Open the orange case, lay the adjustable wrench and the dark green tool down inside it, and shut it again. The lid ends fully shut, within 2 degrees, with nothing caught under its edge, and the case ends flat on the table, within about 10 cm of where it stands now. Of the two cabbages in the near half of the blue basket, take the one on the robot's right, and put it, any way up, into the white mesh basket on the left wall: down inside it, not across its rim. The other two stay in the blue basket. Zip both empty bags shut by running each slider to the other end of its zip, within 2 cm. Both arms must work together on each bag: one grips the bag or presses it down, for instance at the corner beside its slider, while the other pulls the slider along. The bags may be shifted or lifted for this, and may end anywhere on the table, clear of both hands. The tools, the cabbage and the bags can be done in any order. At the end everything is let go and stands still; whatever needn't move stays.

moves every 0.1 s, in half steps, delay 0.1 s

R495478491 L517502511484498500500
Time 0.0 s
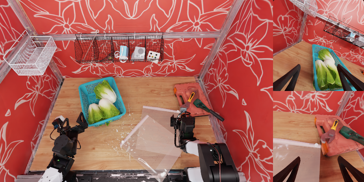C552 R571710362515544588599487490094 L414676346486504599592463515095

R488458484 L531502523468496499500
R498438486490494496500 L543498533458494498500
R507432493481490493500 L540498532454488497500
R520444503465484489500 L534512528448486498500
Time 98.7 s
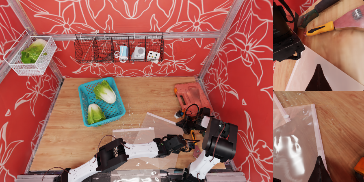C552 R564725354439571537554503584000 L563725330554568550505556417000

L492516497497500506500
L492516497497500506500
R502482502500500500515 L490516496497500506500
R502464502500500500515 L490516496497500506500
R502448500500500500526 L490516496497500506500
R505432505504500499515 L490516496497500506500
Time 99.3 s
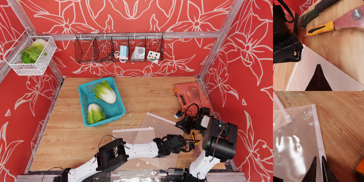C552 R564724353439571535554505584018 L563725330554568550505556417000

R521440505510500502511 L492516497497500506500
R532458503511500506500 L490516496497500506500
R537476498511500508500 L490516496497500506500
R535482499513500510500 L492516497497500506500
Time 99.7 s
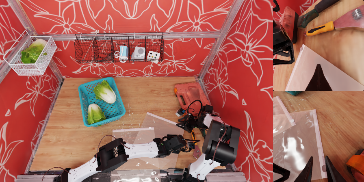C552 R566718353439570536554504584032 L563725330554568550505556417000

R526486502513498510500 L490516496497500506500
R520486503511498510500 L490516496497500506500
R519486505511498510500 L492516497497500506500
R519484505513500510500 L490516496497500506500
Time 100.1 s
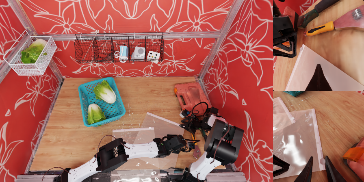C552 R570718352437568538554503584032 L563725330554568550505556417000

R521486505513500510500 L490516496497500506500
R517486505511500510500 L490516496497500506500
R511486508509500507500 L490516496497500506500
R505484509507500507500 L490516496497500506500
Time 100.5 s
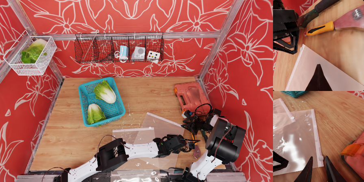C552 R573718352435565539554502584032 L563725330554568550505556417000

R505484509507500505500 L490516496497500506500
R505484509505500505500 L492516497497500506500
R505486509505500505500 L492516497497500506500
R505488507505502505500 L492516497497500506500
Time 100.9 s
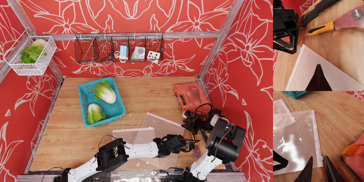C552 R573717352435564540553502585032 L563725330554568550505556417000

R504494503 L492516497497500506500
L490516496497500506500
L490516496497500506500
L492516497497500506500
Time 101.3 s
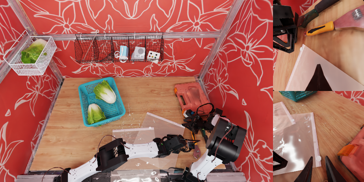C552 R573716353434562542554501584032 L563725330554568550505556417000

L490516496497500506500
L492516497497500506500
L492516497497500506500
R498514498 L492516497497500506500
R498524500 L490516496497500506500
R498532500 L492516497497500506500
R498534500 L490516496497500506500
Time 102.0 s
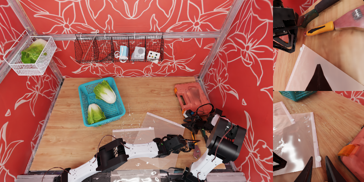C552 R573717353433562541554501584032 L563725330554568550505556417000

R498524500 L490516496497500506500
R500520500 L492516497497500506500
R498518500 L492516497497500506500
R498520500 L492516497497500506500
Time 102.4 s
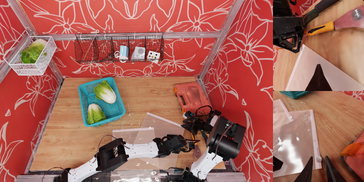C552 R573721353433562541554501584032 L563725330554568550505556417000

R498522498 L492516497497500506500
R498522500 L492516497497500506500
R498522498 L490516496497500506500
R498516498 L492516497497500506500
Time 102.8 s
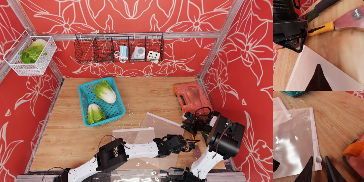C552 R573723353433562541554501584032 L563725330554568550505556417000

R498510498 L492516497497500506500
R498506500 L492516497497500506500
R498506498 L492516497497500506500
R498506498 L492516497497500506500
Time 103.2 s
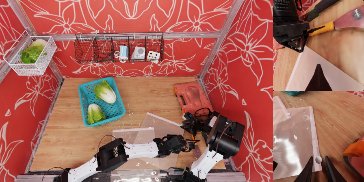C552 R573724353434562542554501584032 L563725330554568550505556417000

R496506497 L492516497497500506500
R496504497 L492516497497500506500
R498504498 L492516497497500506500
L490516496497500506500
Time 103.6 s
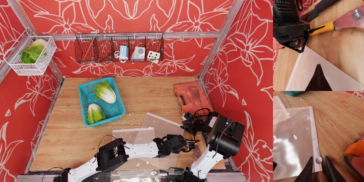C552 R573724353433562542554501584032 L563725330554568550505556417000

L490516496497500506500
L490516496497500506500
L492516497497500506500
L492516497497500506500
R500502498498500500468 L492516497497500506500
R500502498498500500468 L492516497497500506500
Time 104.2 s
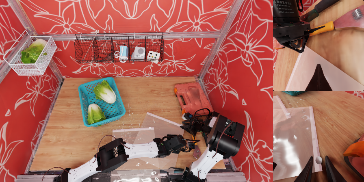C552 R573724353433561542554501584024 L562725330554568550505556417000

R506502503499500496487 L492516497497500506500
R506502503499500496486 L493516495497500506500
R506502503499500496486 L493516495497500506500
R506502503 L493516495497500506500
R506502503 L493516495497500506500
R506502503 L493516495497500506500
R506502501 L493516495497500506500
R504502501 L493516495497500506500
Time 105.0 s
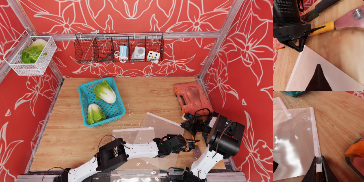C552 R573724353433561542554501584015 L562725330554568550505556417000

L493516495497502506500
L493516495497502506500
L493516495497500506500
L493516495497500506500
L493516495497500506500
L493516495497500506500
L491516495497500506500
L493516495497500506500
R489500504 L493516495497500506500
R480498509 L493516495497500506500
R461496518 L493516495497500506500
R444494524 L493516493497502506500
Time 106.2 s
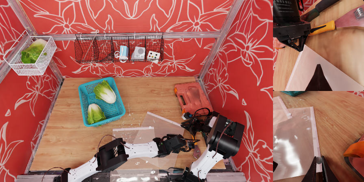C552 R572724354434562542554502584015 L562725330554568550506556418000

R425496527 L495516491497502506500
R420494530 L496516489497502506500
R416494534 L496516489497502506500
R415494538 L496518489497502506500
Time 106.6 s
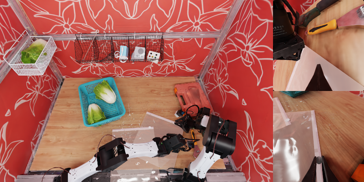C552 R562724359434563540552500585015 L562725331553568550506556418000

R435494526499506504490 L496518487497504506500
R435494526499506504490 L496518487497504506500
R431496528499506504490 L496518487497504506500
R438496523499506504490 L496518487497504506500
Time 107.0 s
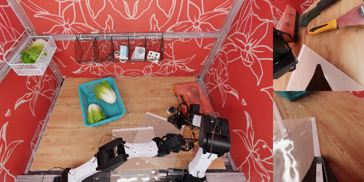C552 R551724364434564540552500585015 L562725331553568551506557418000

R434498524499506506490 L496518487497504506500
R431500528499506506490 L496518487497504506500
R438500523497504508490 L496518487497504506500
R433498526497504508490 L496518487497504506500
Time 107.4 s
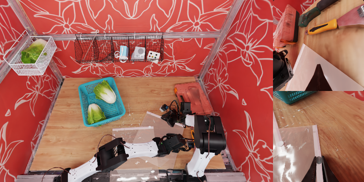C552 R541724368435564541553499585015 L562725331553568551506557418000

R433498526497504508490 L496518487497504506500
R436498524497502508490 L498518488497504506500
R440500521497502508490 L498518488495504505500
R449500518497502508490 L498518488497504506500
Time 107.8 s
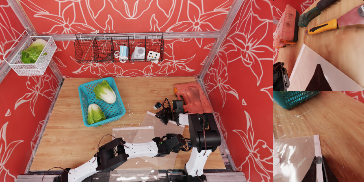C552 R532724372436564542553498585015 L562725331553568551506557418000

R455500515497502508490 L498518488497504506500
R460500510497502508490 L498518488497504506500
R466500509497502508490 L498518488497504506500
R469500505497500508490 L498518488495504505500
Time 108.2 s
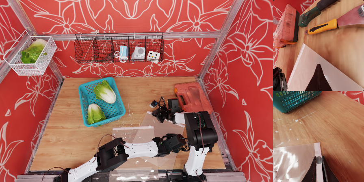C552 R526724375436564542554498584015 L562725331553568551506557418000

R469500505497500508490 L498518488495504505500
R469500503497500508490 L498518488497504506500
R467500503497500508490 L498518488497504506500
R471500502495498507490 L498518488497504506500
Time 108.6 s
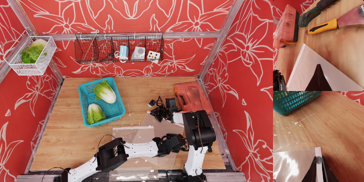C552 R524724377437564543554498584015 L562725331553568551506557418000

R478500501495498507490 L498518488497504506500
R482500497495498507490 L498518488497504506500
R485502494495498507490 L498518486495504505500
R483500491495498507490 L498518488497504506500
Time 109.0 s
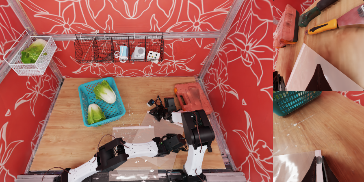C552 R523724378437564543555498584015 L562725331553568551506557418000

R485502494495498507490 L498518488497504506500
R487502494497498508490 L498518488497504506500
R491502495497498506490 L498518488497504506500
R493500493497498506490 L498518488497504506500
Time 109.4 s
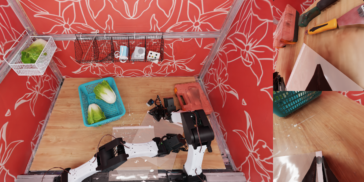C552 R522724378436564543555499584015 L562725331553568551506557418000

R493500495497498506490 L498518486495504505500
R493500493 L498516488495504503500
R495500495 L498516486495504503500
R495500495 L498516486495504503500
R495502493 L500516486497504504500
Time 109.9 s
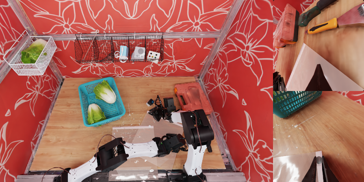C552 R521724378436564542555500584015 L561725331553568551506557418000

R497502495 L500516486495504503500
R497502495 L500516486495504503500
R499502496 L500516486495504503500
R499502496 L500516486495504503500
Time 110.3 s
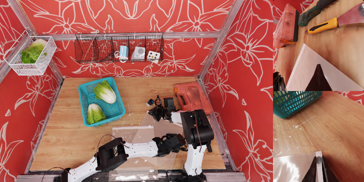C552 R521724378435563542555501584015 L561725331552568551506557418000

L500516486495504503500
L500516486495504503500
L500516486495504503500
L500516486495504503500
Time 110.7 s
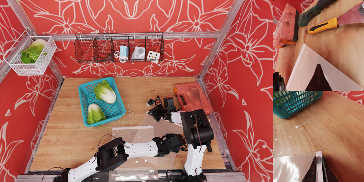C552 R521724377434563542555501584015 L561725331552568551506557418000

L500516486495504503500
L502516486495504503500
L502516486495504503500
R502502498500500498520 L500516486495504503500
R502502498500500498520 L500516486495504503500
R502502498500500498516 L500516486495504503500
R509498505 L500516486497504504500
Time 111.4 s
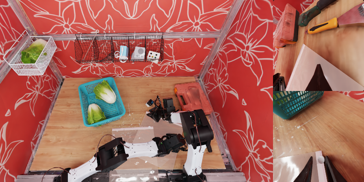C552 R519725376433563540554504584033 L561725331553568551506557418000

R513496510507500495500 L500516486497504504500
R511496510507500495500 L500516486497504504500
R509466507505500495500 L500516490
R507436507505500497500 L499516492
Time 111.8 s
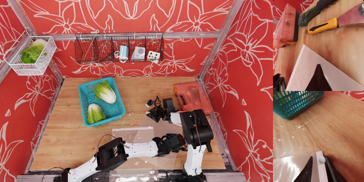C552 R519725376433563540554504584033 L561725331553568551506556418000

R507432507 L497516491
R508406513509502497500 L497516491
R509384522512504498500 L497516493
R508390526514504500500 L497516493
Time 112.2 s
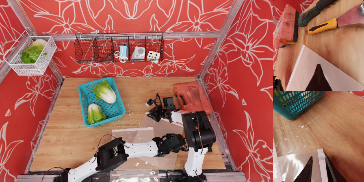C552 R520721374434566536554507584033 L561725331553568550506556417000

R535402536510516498500 L497516493
R562426542505530495500 L497516493
R567444541501530492500 L497516493
R574444544501536492500 L495502491
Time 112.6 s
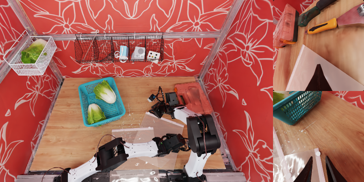C552 R524712376438568540559507580033 L561725331553568550506556417000

R578438548501540492500 L492488489
R566438547505534495500 L492486489
R573434550505538493500 L488472486
R577436550503540492500 L488456488
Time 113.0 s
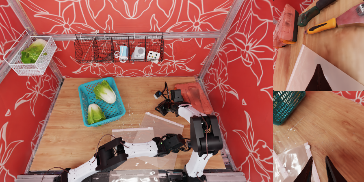C552 R535711380448573544572509569033 L561725330553569550505556417000

R568438545505536493500 L490454488
R572438547505536493500 L489424490
R574444544504538490500 L491394493503500494500
R572444544503536492500 L495380495505498493500
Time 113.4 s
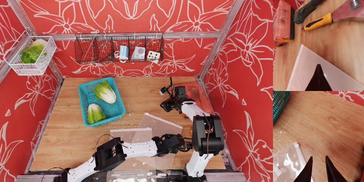C552 R544709384459577548582508557033 L557725328548574546500553415000

R578448546504538490500 L490360498508498485514
R555460535503528494500 L507358507512496478507
R536470528505520495500 L520360513515496470500
R544474529501522494500 L522340517515496466500
